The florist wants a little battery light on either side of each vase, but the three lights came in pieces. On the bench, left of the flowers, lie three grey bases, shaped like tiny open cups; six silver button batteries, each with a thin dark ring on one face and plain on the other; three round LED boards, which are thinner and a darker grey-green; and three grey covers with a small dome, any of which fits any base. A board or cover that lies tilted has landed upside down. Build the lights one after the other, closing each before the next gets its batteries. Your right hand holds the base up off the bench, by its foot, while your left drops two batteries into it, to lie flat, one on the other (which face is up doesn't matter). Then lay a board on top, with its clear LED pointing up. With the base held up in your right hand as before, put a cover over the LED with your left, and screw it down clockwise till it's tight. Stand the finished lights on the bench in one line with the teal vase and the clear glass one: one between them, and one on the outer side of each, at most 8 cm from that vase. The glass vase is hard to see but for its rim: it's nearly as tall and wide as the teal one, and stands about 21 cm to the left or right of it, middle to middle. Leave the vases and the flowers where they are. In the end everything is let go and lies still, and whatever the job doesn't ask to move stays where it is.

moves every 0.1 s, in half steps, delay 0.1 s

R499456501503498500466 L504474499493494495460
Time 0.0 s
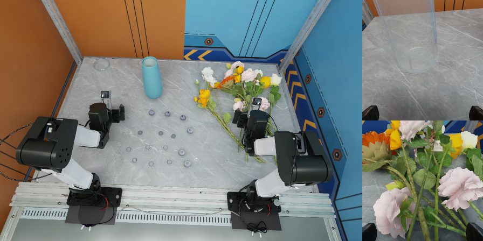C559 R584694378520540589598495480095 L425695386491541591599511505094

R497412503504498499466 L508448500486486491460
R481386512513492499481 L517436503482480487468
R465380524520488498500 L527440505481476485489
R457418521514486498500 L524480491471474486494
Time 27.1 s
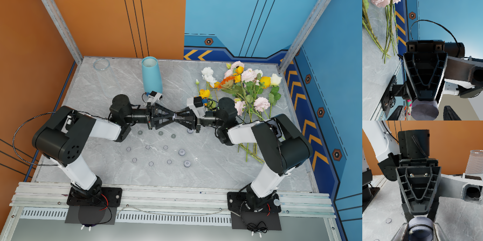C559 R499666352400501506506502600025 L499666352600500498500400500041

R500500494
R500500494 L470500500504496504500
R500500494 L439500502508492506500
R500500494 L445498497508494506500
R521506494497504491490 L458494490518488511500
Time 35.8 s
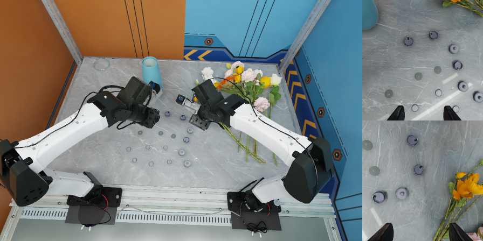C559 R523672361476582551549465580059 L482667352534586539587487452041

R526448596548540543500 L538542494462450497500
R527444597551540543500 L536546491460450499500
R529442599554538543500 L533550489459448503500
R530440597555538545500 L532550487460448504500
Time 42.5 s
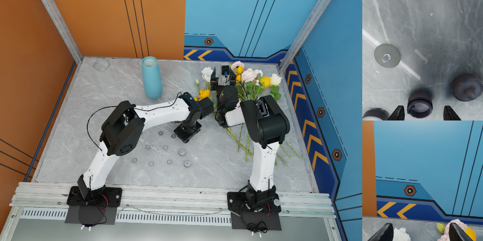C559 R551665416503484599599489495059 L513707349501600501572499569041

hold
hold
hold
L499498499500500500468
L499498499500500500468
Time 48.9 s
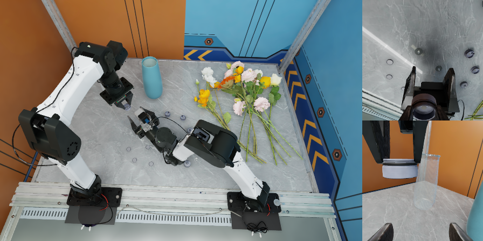C559 R457678364433486573574488566059 L454661360515599501571489569024

R482502492503496503500
R485502492
R485502492
R485504492
R486504494
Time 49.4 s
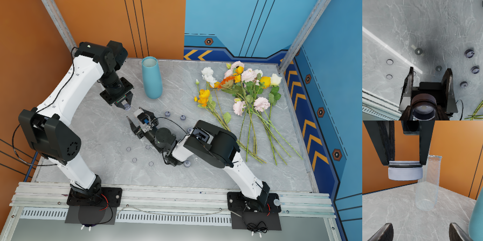C559 R456678363433485573574489566059 L454661360515599501571489569024

R492502494
R496498496
R499496499
hold
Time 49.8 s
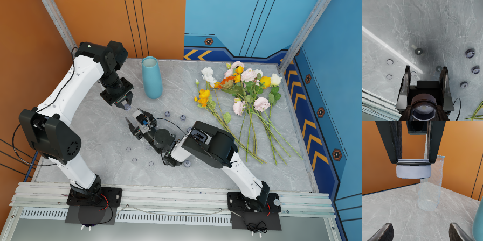C559 R455678363432484572574489567059 L454661360515599501571489569024

hold
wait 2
L503516500
L507532502
L507532502
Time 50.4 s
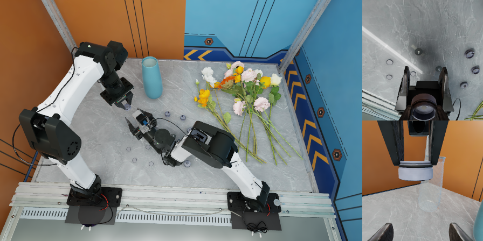C559 R455678363432484572573489567059 L454663361515599501571489569024

L508536500
L510532502
L508534500
L510524499
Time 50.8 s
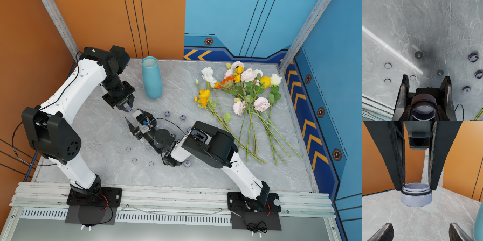C559 R455678363432484572573489567059 L454668361514599499571490570024

L511518500
L510518499
L510520496
L509520495
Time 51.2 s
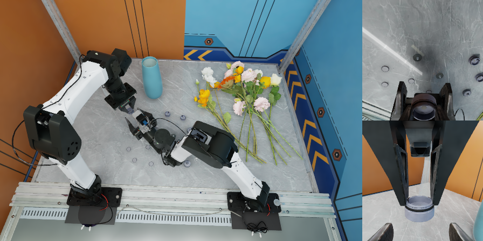C559 R455678363432484572573489567059 L455671362514599500571490570024

L510520496
L509518495
L507512496
L506508495
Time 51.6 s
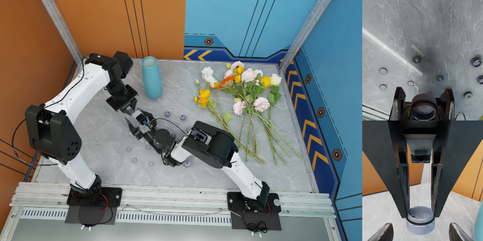C559 R455678363432484572573489567059 L456673362514599500571490570024

L505504493
L503504492
L505504490
L505504490
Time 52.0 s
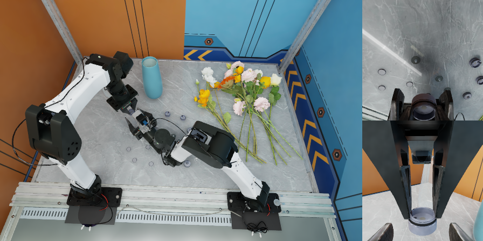C559 R455678363432484572573489567059 L456674362514599500571490570024

L503502492
L502498496
L500494500
L500492500
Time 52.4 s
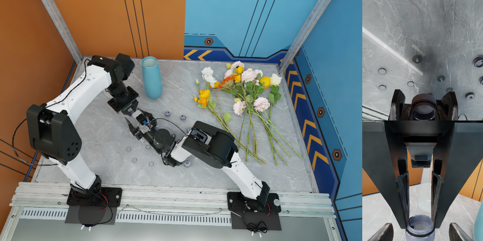C559 R455678363432484572573489567059 L456675361514599500571490570024

L500494500
hold
hold
hold
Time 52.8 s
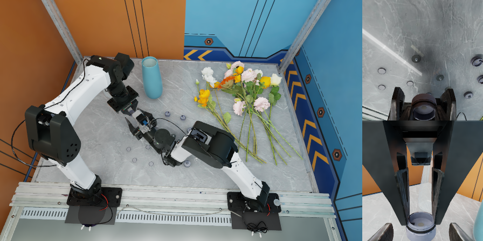C559 R455678363432484572573489567059 L456674361515599501571489570024

hold
R500500500500500500460
R500500500500500500460
R500500500500500500460
R500500500500500500475
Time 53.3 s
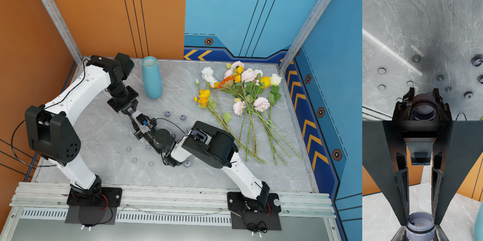C559 R455678363432484572573489567026 L456674361515599501571489570024

R500500500500500500475
R500500500500500500475
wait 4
L500500500501502501514
L500500500501502501515
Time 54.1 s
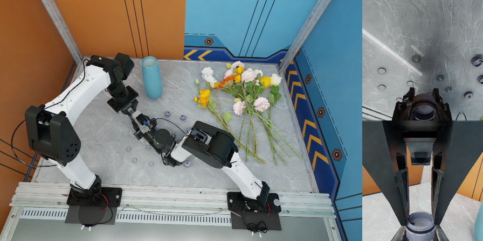C559 R455678363432484572573489567025 L456674361515599501571489570025

L500500500501502501512
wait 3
L496478501
L492456500
L494458500
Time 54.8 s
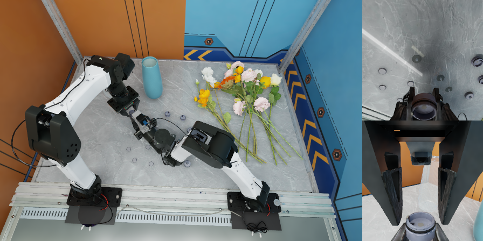C559 R455678363432484572573489567025 L456672361514599502571489569037

L493472498
R517500525500506500490 L492494491
R535500549500512500490 L493498493
R535500547500512500490 L496498496
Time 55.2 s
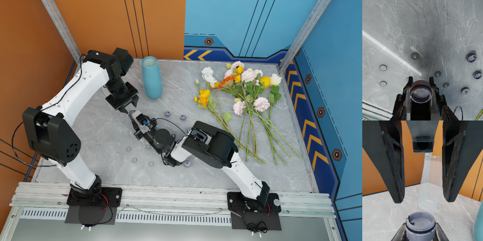C559 R456678364433484572574489566025 L456668361514599502572488569037

R546502558500514500490 L496498498
R549500561499516501490
R541500550499512501490
R542500548499512501490 L488504473
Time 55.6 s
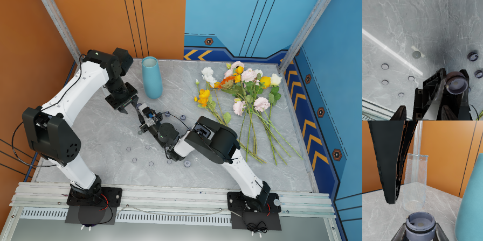C559 R463678374439484578579489560025 L456668361514599501572489568037

R541502544500512500490 L479508445500498503500
R544502547500512500490 L471510418
R534500537500510500490 L478504438
R522500521 L495514445501498504500
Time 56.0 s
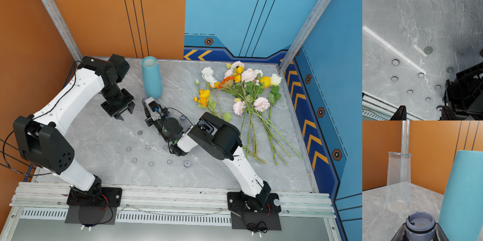C559 R470678381444484582583489554025 L452668351513599501572490569037

R507502505 L508532441500498506500
L513548423497498508500
L511534444500496506500
L516534455504492504500
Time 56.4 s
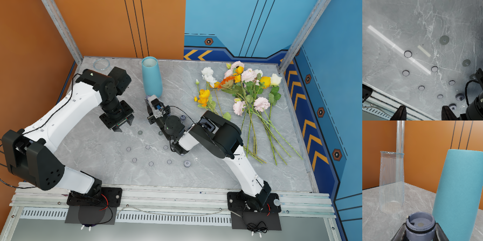C559 R471678382445484582584489554025 L453672340510600499574494567037

L524544456504492504500
L532558440501494507500
L524542458503492506500
L514552476504490504500
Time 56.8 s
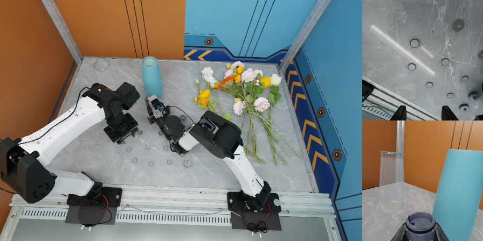C559 R471678382445484582584489554025 L458679331506600499575496566037

L503570483505488506500
L499582479504490507500
L490576501503494506500
L483562529506494503500
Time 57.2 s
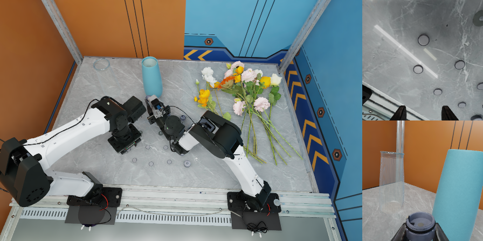C559 R471678382445484582584489554025 L457689328503600499573499568037

L477554540506494503500
L476552536504498504500
L484542521
L485536516
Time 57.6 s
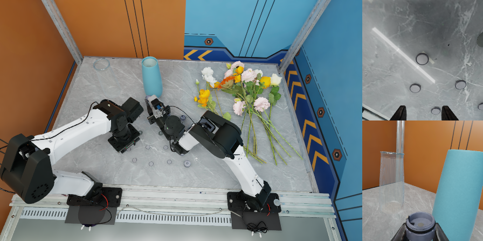C559 R471678382445484582584489554025 L454694333502600502571498570037

L485534514
L484534512
L484534509
L487532507
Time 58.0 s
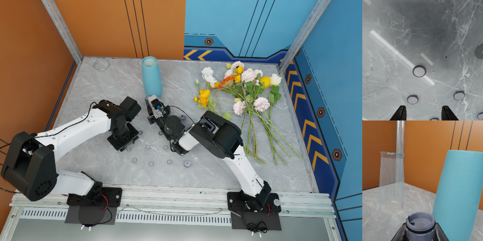C559 R471678382445484582584489554025 L452697336502600503572496570037

L486532505
L484532504
L486530502
L489526500
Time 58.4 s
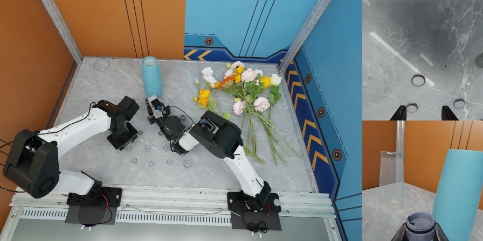C559 R471678382445484582584489554025 L451699337502600503572496570037

L493522495
L495520494
L493520493496500504500
L492520491496500504500
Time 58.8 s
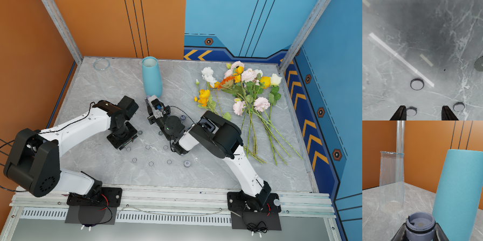C559 R471678382445484582584489554025 L450699338502600503572496569037

L493516493
L497508497
hold
hold
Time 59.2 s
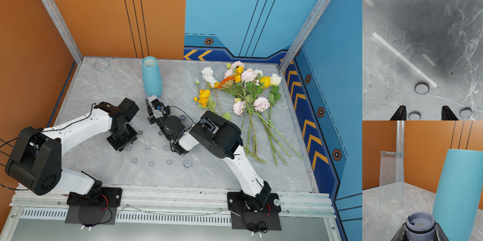C559 R471678382445484582584489554025 L450701337501600502572498569037

hold
hold
L499514499
L499524499499500501500
L500532500
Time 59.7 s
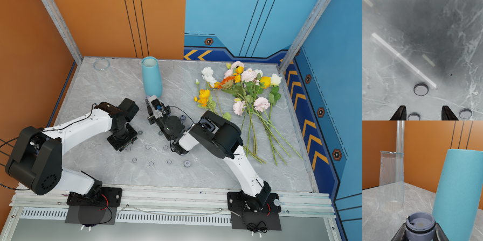C559 R471678382445484582584489554025 L449703337500600501572499569037

L501522504
L504516507
L503514506
L501516504
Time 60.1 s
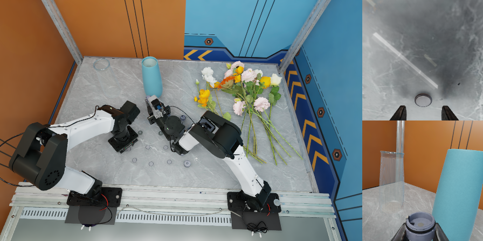C559 R471678382445484582584489554025 L450707337500600501572499569037

L500518503
L501518504
L501516504
L501510504
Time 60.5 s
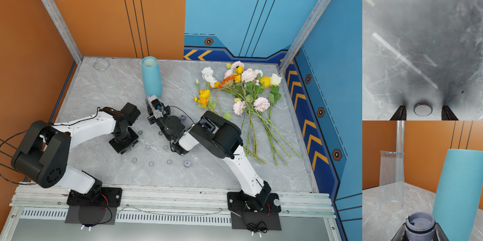C559 R471678382445484582584489554025 L449709337500600501572500569037

L500508503
L501508501
L500508500
L500508500
L500508500
L500508500
L500508500
L500508500
L500508500
L500508500
L500508500
L500508500
L500508500499500501473
L500508500499500501473
